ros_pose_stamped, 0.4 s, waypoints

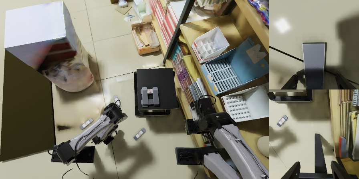R 137 -286 390, -1 0 -100, 6 -100 0, 56. L 106 204 16, 9 -10 -99, -74 -67 0, 69. Camera 72 8 1158, 33 0 -94, 2 -100 0
right_pose: {position: {x: 0.1374, y: -0.2863, z: 0.3903}, orientation: {x: 0.999, y: 0.032, z: -0.005, w: 0.002}}
right_gripper: {position: 0.0556}
left_pose: {position: {x: 0.1062, y: 0.2042, z: 0.0162}, orientation: {x: 0.912, y: -0.405, z: 0.062, w: 0.026}}
left_gripper: {position: 0.0694}

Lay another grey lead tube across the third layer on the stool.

right_pose: {position: {x: 0.1373, y: -0.2863, z: 0.3903}, orientation: {x: 0.999, y: 0.032, z: -0.006, w: 0.002}}
right_gripper: {position: 0.0559}
left_pose: {position: {x: 0.1067, y: 0.2037, z: 0.0156}, orientation: {x: 0.911, y: -0.408, z: 0.060, w: 0.029}}
left_gripper: {position: 0.0083}
